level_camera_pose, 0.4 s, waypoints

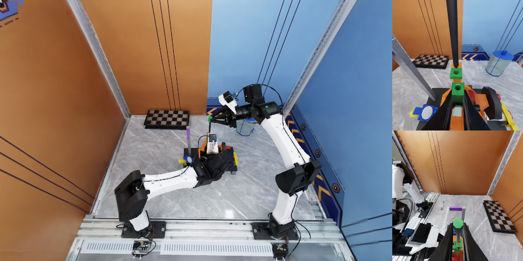R 70 502 485, -97 25 -3, -4 -1 100, 16. L 62 650 452, -2 27 96, 100 0 2, 18. Camera 897, -1 77 64, 100 1 0
R517625371403525497496499600016 L516663363498527596600500502018

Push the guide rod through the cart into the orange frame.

R517627372404526497497501600000 L515662363497526596600500503000
